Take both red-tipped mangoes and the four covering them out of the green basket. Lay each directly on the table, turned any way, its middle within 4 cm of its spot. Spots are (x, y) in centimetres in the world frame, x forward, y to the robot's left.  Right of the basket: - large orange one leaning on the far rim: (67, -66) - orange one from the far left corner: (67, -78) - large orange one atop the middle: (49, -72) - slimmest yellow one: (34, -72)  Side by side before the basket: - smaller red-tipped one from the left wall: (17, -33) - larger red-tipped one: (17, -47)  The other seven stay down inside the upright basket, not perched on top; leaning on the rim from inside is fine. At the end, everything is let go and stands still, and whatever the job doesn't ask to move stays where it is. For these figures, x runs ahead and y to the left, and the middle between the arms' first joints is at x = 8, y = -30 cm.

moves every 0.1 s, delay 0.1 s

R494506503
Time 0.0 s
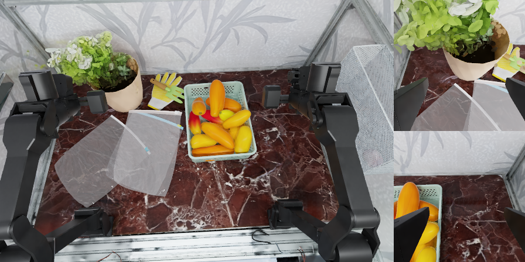C564 R568637354499564577600500502086 L412638349495564576600499507087

R488511506498501500500
R478522513496501501500
R470528518496502501500
R461534522495502501495
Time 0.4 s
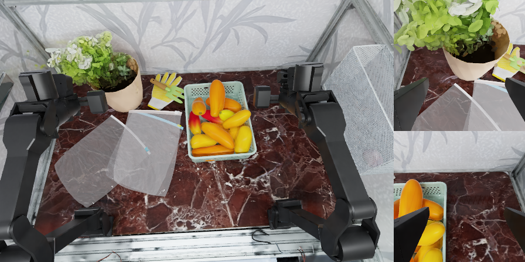C564 R561643357499566575600500502086 L412638349495564576600499507086

R457536524495502501495
R455537524494502501500
R455537524494503501500
R454535525495503501500
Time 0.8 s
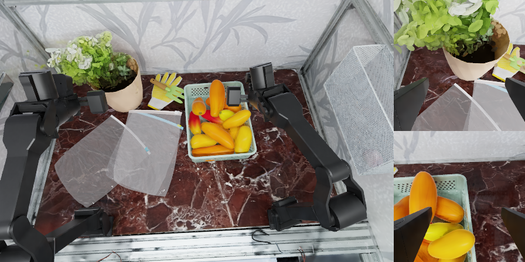C564 R543658366500572569600501499079 L412638349495564576600499507086

R454536525495502501500
R459533522495502501500
R464530520495502501500
R475521514497501501500
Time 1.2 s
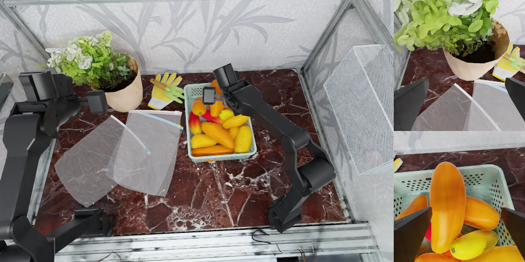C564 R526673375502577563600501496079 L412638349495564576600499507086

R483513509498501501500
R492506505
R497501502
hold
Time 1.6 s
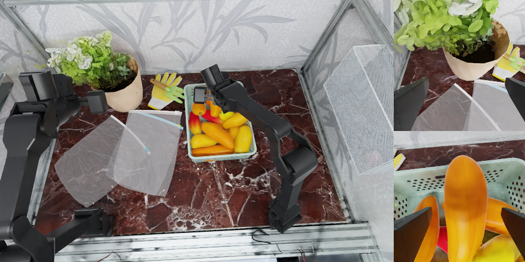C564 R519679378502579561600502494079 L412638349495564576600499507086

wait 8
R501510501
R501520503500499499500
R502526507
R501525513
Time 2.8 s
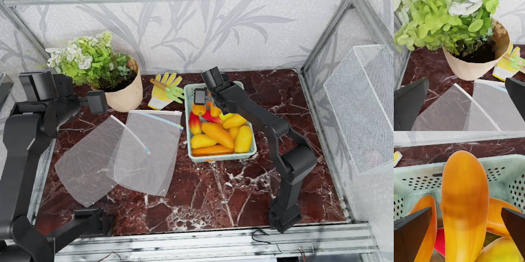C564 R520683379502579561600501495079 L412638349495565576600499507086

R501520513
R500516511
R500508506500500500495
R500504503500500500495
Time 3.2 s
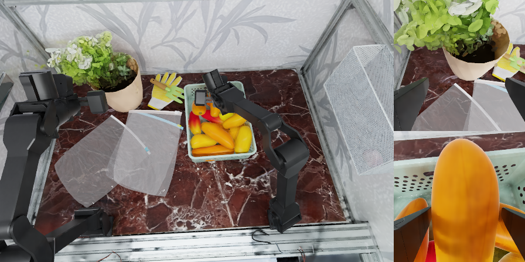C564 R520690383503579561600501495079 L412638349495565576600499507086

R499500502500500500490
R500502500500500500490
R499501500500500500490
R500502500500500500490
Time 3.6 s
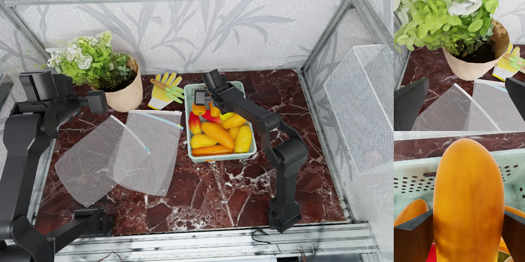C564 R520691384502579561600501495060 L412638349495565576600499507086

R500501499499500500495
R500500500500500500490
R500500500500500500490
R500501500500500500495
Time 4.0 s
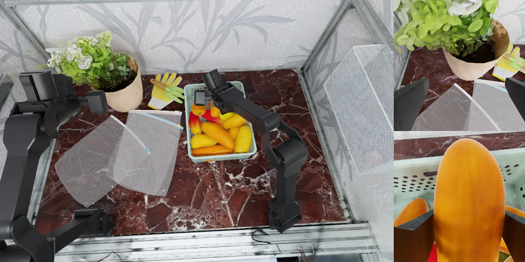C564 R520691384502579561600501495058 L412638349495565576600499507086

R500501500500500500490
R501492502500500500495
R500485504500500500495
R501474507500500500495
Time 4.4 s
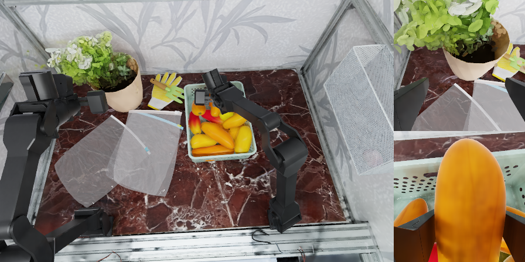C564 R520690384503579561600501495057 L412638350495564576600499507086

R501468508501500500505
R504461506
R506457505
R506460503
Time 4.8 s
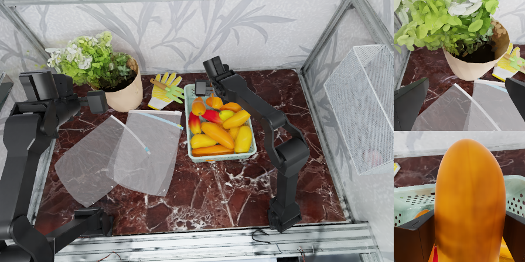C564 R521677387503579561600500495057 L412638350495564576600499507086

R505466502
R503481501
R500493501
hold
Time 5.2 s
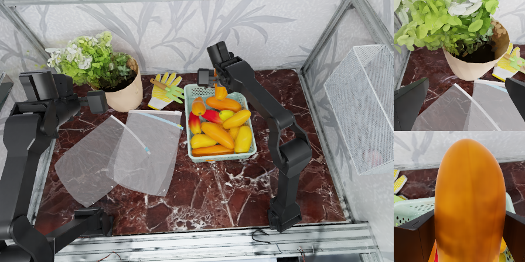C564 R523666388503579561600501495057 L412638350495564576600499507086

hold
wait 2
R509501504499499499500
R518505507498498498500
R536508514497497496500
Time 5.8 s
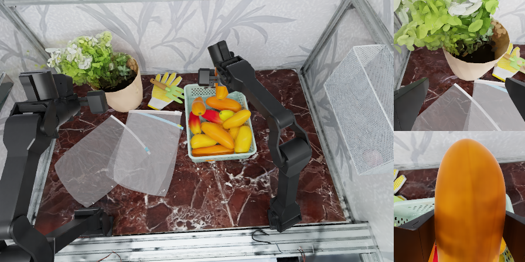C564 R525667389503580560600500496057 L412638350495564576600499507086

R547514519496496495500
R554521523495495494500
R556525525495495493500
R557527526495495493500
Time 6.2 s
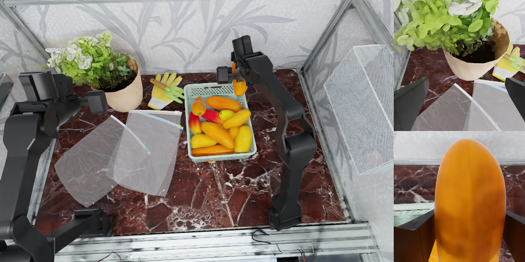C564 R544673397505583556600493501057 L412638350495564576600499507086

R557528526496495494500
R557527526496495494500
R557525526495495494500
R550524522495496494500
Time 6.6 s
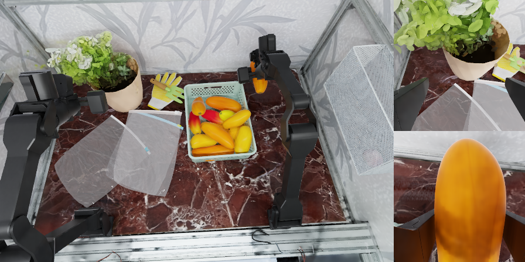C564 R567685408509586551598484509057 L412638350495564576600499507086

R542524518496497495500
R523528511496498498500
R510530505495499500500
R501524502497499500500
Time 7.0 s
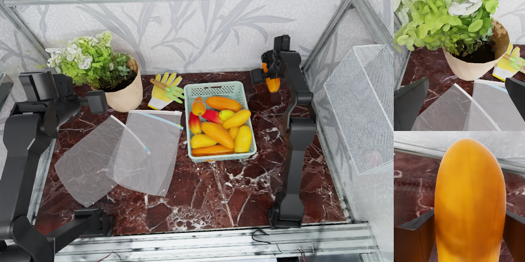C564 R582696414512588546597480514057 L412638350495564576600499507086

R499517501
R500508500500500500526
R500503500500500500526
R501500500500500500516
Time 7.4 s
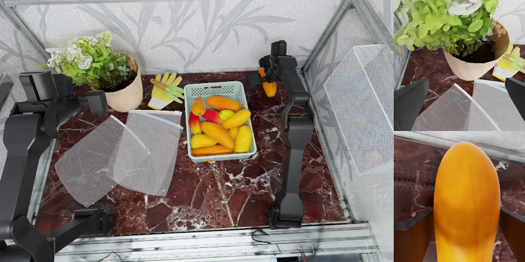C564 R581702414511589544597480515076 L412638350495564576600499507086

R499501500
hold
hold
hold
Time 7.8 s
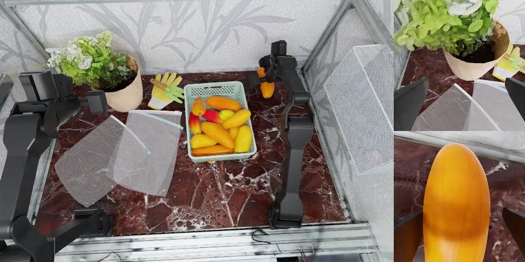C564 R581702414511589544597480515082 L412638350495564576600499507086

hold
R499492498
R499482496
R493469490500501501500
R486459487500501502500
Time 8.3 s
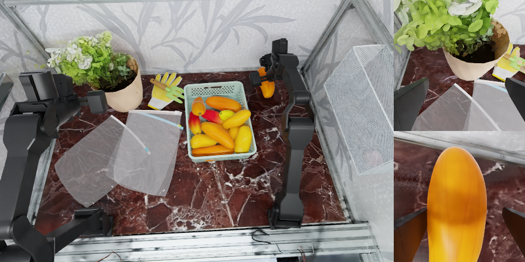C564 R581697413511589544597480515082 L412638350495564576600499507086

R467462483500502507500
R451469480500503510500
R440480477497504512495
R439484476495504513495
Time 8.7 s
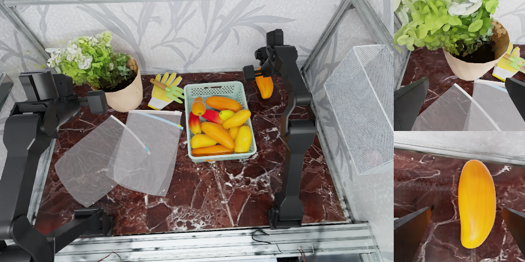C564 R566683406504590543599490512081 L412638350495564576600499507086

R439488474494504513490
R439491474493504514500
R439495473492504514495
R437496474492503514500
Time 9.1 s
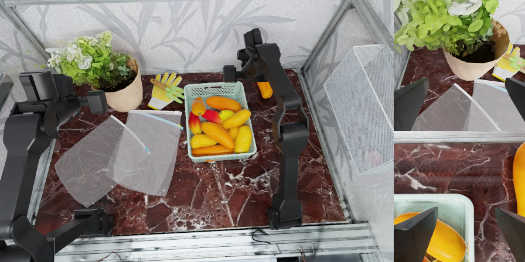C564 R542679395490593535599508506067 L412638350495564576600499507086

R438497473491504513500
R437498473491504513500
R443500475491504512500
R449502478491504510500
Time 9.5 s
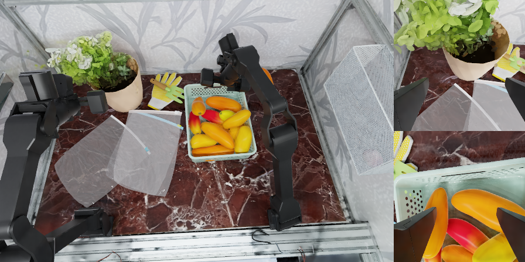C564 R518678384475594524597526498069 L412638350495564576600499507086

R464503484493503507500
R475502489495501505500
R489501495498500503500
R497500498
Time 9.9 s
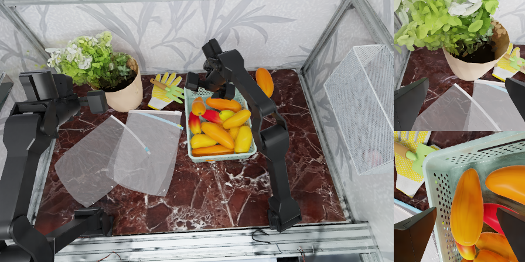C564 R504679378468593516594534493069 L412638350495564576600499507086

hold
hold
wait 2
R498510501498500499500
R496520501496499498500
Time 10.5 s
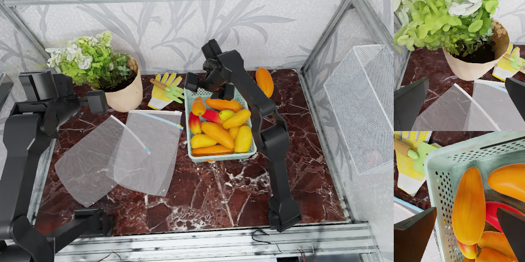C564 R504679377467593516594534492069 L412638350495564576600499507086

R495530502494499498500
R494535501494499498500
R493532502496500498500
R492528503
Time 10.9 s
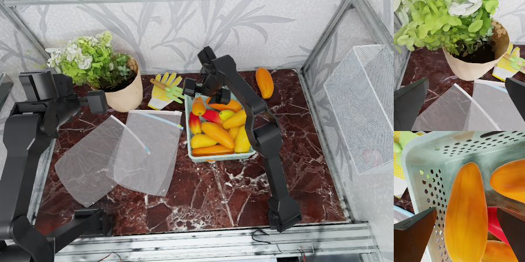C564 R502691378470595509595531491069 L412638350495564576600499507086

R493521503
R495517503
R497511501499500500495
R499505500499500500495
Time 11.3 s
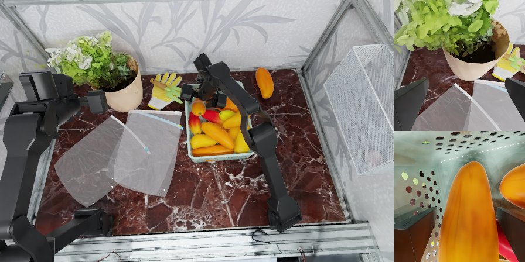C564 R499699378470595508595530491068 L412638350495564576600499507086

R500501500500500500490
R500500500500500500490
R500501500500500500490
R500500500500500500490
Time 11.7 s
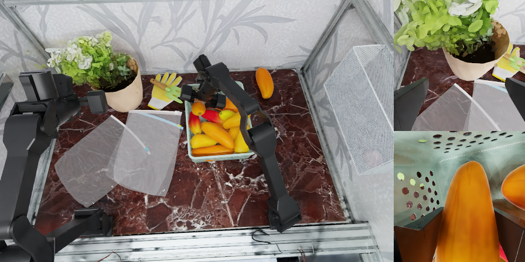C564 R499700378470595508595530491051 L412638350495564576600499507086

R500500500500500500495
R500501500500500500490
R500501500500500500490
R500501500500500500495
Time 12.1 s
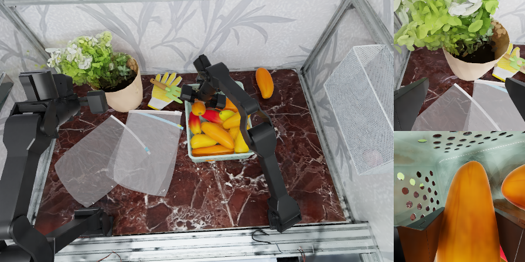C564 R499700378470595507595530491047 L412638350495564576600499507086

R500500499500500500490
R500491499501500500495
R500480500502500501495
R501468501504500502495
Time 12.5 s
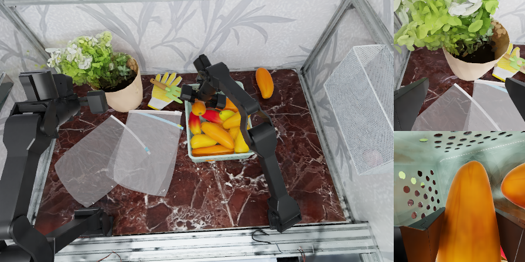C564 R499698378470595508595530491046 L412638350495564576600499507086

R502461501506500503505
R504450501509500505500
R507444502512500506500
R507450502511500506500
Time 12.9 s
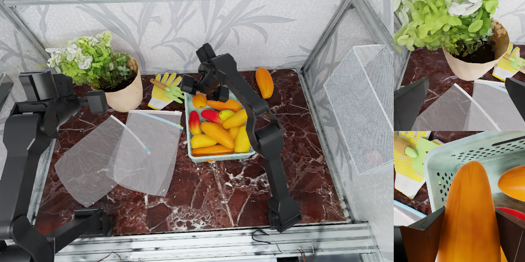C564 R500681379466592517593536494046 L412638350495564576600499507086

R505458502509500505500
R502478500504500503500
R501492501
hold
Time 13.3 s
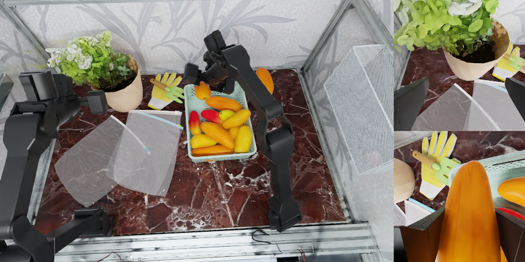C564 R502668379460588526591542497046 L412638350495564576600499507086

hold
hold
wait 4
R509502503501502499500
R517503505501504498500
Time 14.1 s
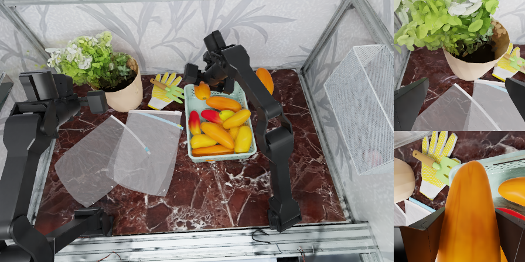C564 R502668379460588525591542497046 L412638350495564576600499507086

R535506512502509495500
R546508516504512494500
R557510518504514493500
R561512520504515493500
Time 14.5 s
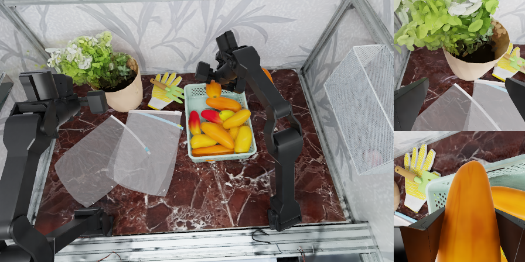C564 R516670385470589533592536488046 L412638350495564576600499507086

R563512520504515493500
R564512520504516493500
R563512519504515493500
R562511519504515493500
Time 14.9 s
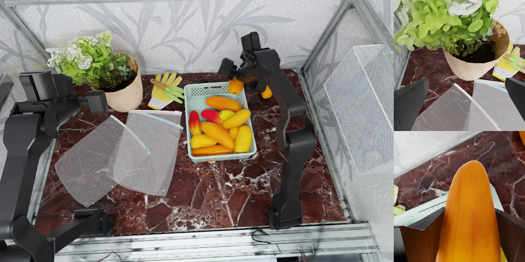C564 R541675393486589543591529470046 L412638350495564576600499507086

R563511519504514492500
R564512519504514493500
R564513518504514493500
R563512519504515493500
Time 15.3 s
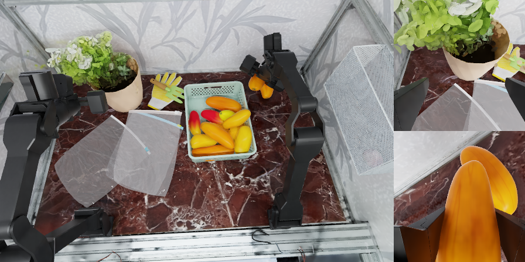C564 R566680401504587549586522454046 L412638350495564576600499507086

R563513519504514493500
R563513519504514493500
R561514519504513494500
R560514519504513494500
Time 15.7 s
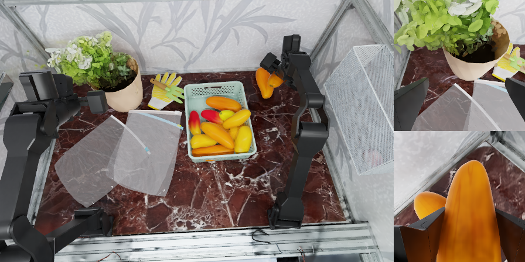C564 R591686409522583551577517439046 L412638350495564576600499507086

R550518516502511495500
R539520513501509496500
R521524507499505498500
R509526503497502500500
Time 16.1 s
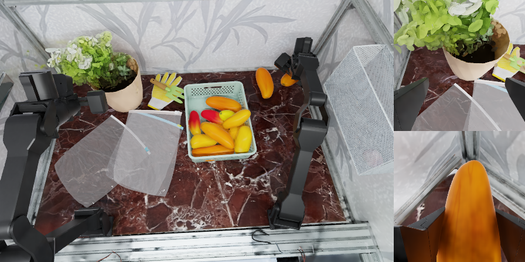C564 R609694415534580549570514430046 L412638350495564576600499507086

R501522501
R500516501
R500508501500500500527
R500504500500500500527
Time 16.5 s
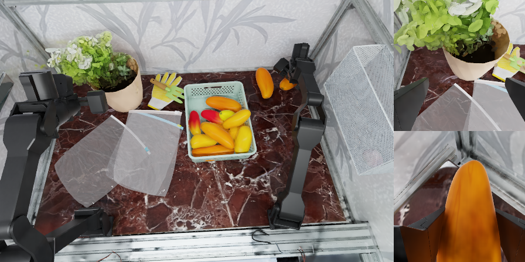C564 R610702416534582547569512429051 L412638350495564576600499507086

R500501500500500500517
hold
hold
hold
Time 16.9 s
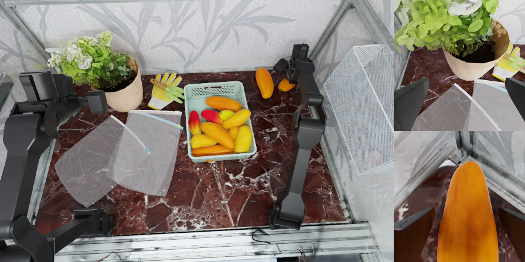C564 R610702416534582547569512429073 L412638350495564576600499507086

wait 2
R499491497
R497482495
R487471487499497500500
R479465481497493499500
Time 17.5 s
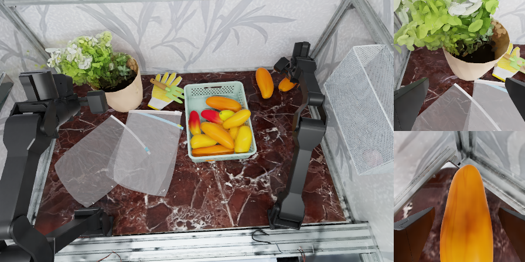C564 R609698414534582547569512429073 L412638350495564576600499507086

R462474471492482498500
R450486463487473497500
R445492459486471496500
R444490459486471496500
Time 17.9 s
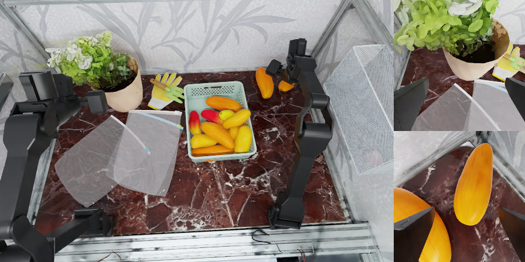C564 R594688402524586544586502449073 L412638350495564576600499507086

R446486460487473496500
R447485459488473497500
R447484459488473497500
R447484459488474497500
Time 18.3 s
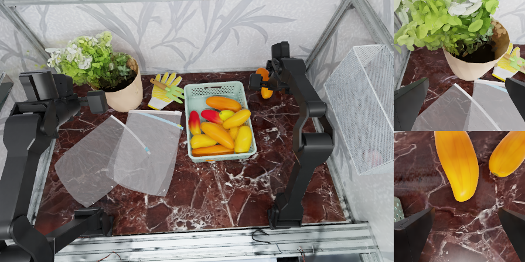C564 R572682385512593536599492486073 L412638350495564576600499507086

R447483459488474497500
R447482459488474497500
R448487457488474497500
R448490456488473497500
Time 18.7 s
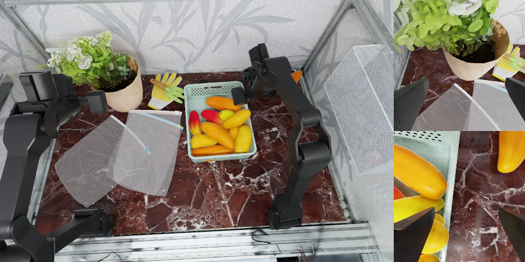C564 R551675368506597523597489523073 L412638350495564576600499507086

R447500456487473497500
R449506456487473497500
R454513459489475497500
R459517462490476497500
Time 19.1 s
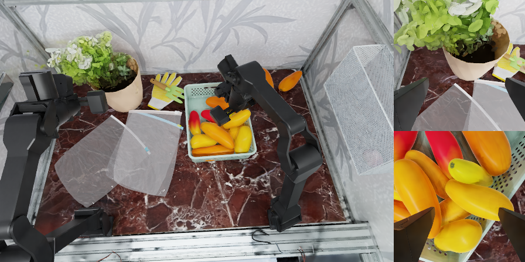C564 R531675351504600508581492559073 L412638350495564576600499507086

R472514473492483498500
R481509482495489499500
R492504492498496500500
R498502497
